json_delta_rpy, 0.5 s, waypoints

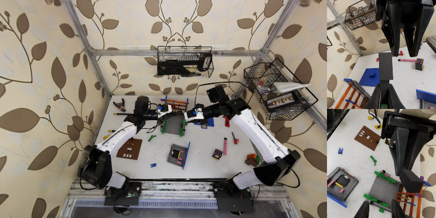R 275 -49 315, 14 75 -65, 89 20 41, 28. L 311 21 302, 15 -97 -17, -94 -8 -33, 9. Camera -127 70 889, 63 1 -78, 1 -100 -1

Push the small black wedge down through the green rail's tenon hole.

{"right": {"position": {"x": 22.1, "y": -16.6, "z": 39.9}, "rotation": {"roll": 18.6, "pitch": 6.8, "yaw": 6.4}}, "left": {"position": {"x": 1.5, "y": 2.0, "z": 2.4}, "rotation": {"roll": -0.7, "pitch": -1.8, "yaw": 1.5}, "grip": 0.00}}
